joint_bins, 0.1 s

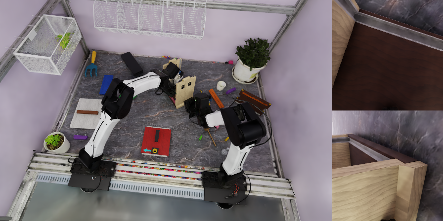R joints 24 106 39 32 -8 82, 397 -108 36, 70 43 -56, -44 -35 -82, 0. L joints -35 138 113 -38 -1 2, 468 -24 28, 36 -25 -90, -60 -80 -1, 0. Camera -160 -30 888, 50 3 -87, 10 -100 2

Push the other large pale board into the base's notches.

128 128 128 128 128 128 0 128 128 128 128 128 128 0
